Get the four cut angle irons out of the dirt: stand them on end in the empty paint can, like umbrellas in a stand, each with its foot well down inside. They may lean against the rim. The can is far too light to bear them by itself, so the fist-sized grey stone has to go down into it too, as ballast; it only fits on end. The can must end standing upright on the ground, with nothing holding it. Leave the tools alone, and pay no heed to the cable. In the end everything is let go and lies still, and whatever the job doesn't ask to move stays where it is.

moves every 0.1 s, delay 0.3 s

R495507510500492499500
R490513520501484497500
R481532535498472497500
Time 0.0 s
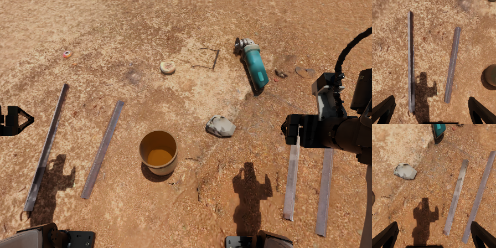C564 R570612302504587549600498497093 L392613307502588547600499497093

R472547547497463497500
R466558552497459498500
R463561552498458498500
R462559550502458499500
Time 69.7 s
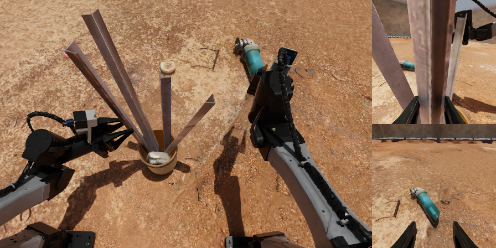C564 R563614349541519589591500459048 L463623309592491538538496408034

L452520501486493504500
L444522516483487504500
L437523533480480502500
L433523543479476500500
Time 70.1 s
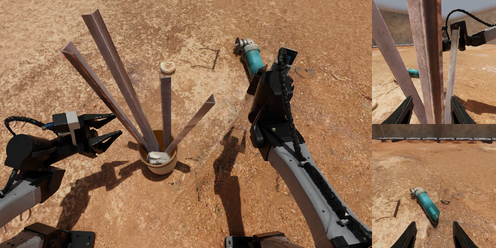C564 R563614349541519589591500459048 L454616307591485539540505409049

L445520538481479499500
L457516532483484498500
L476521522483491498500
L487527516482495497500
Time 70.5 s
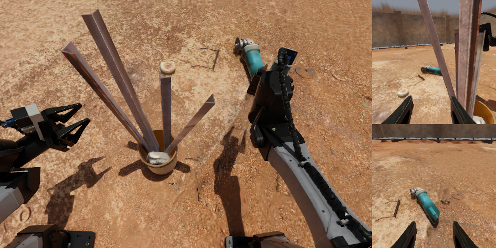C564 R563614349541519589591500459048 L433613314579485559560506420049

L494530512481497497500
L496530511481498497500
L496530511482498497500
L496528511482498497500
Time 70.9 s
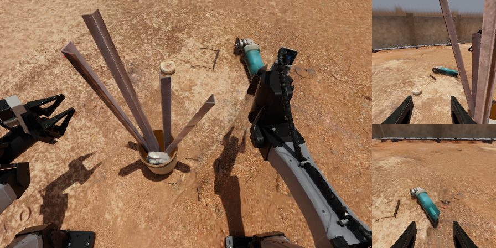C564 R563614349541519589591500459048 L425610318574484566567507426049

L496527510484498497500
L496523508485498498500
L497519506488498498500
L498515504490499499500
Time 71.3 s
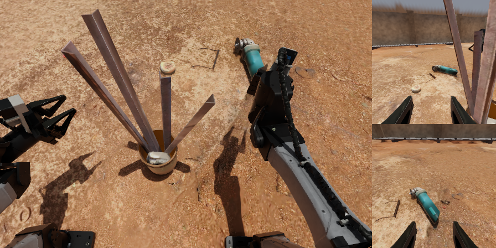C564 R563614349541519589591500459048 L425612319574487566567503426049

L499511503493499499500
L500507501495500500500
L500504501
hold
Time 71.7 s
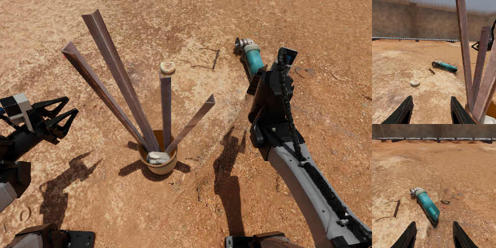C564 R563614349541519589591500459048 L424616321572491569568496427049

L501498499
L501497499
L501497499
L501497499
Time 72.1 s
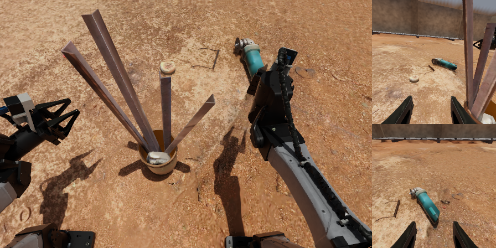C564 R563614349541519589591500459048 L424618321572494569569492428049

L501498499
L501498499
L501498499
L500499499
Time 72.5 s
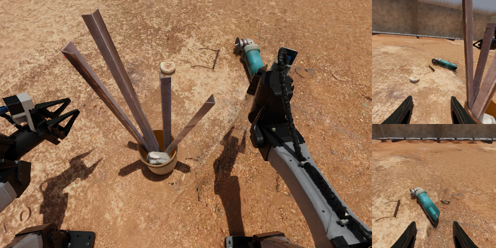C564 R563614349541519589591500459048 L424618321572494569569493428049

L500499499
hold
hold
hold
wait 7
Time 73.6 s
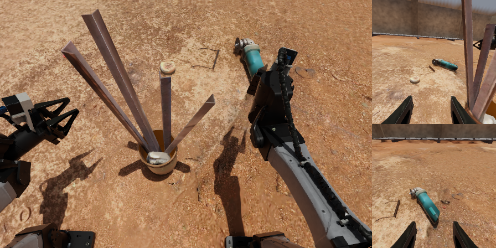C564 R563614349541519589591500459048 L424617321572494569569494428049

done
